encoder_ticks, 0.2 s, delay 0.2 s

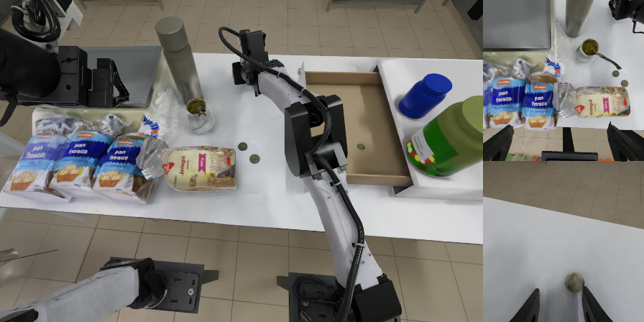R joints 22 161 140 -17 1 5, 661 58 27, 74 29 -61, 32 -95 -6, 39. L joints 13 78 99 -84 6 11, 277 256 313, 47 0 -88, 2 -100 1, 92. Camera 52 -1 566, 44 6 -90, 8 -100 -3
2299,3884,3641,1857,2059,2102,39,2196,2934,3177,1088,2121,2169,92

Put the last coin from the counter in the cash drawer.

2281,3916,3701,1851,2030,2073,38,2196,2934,3177,1088,2121,2169,92
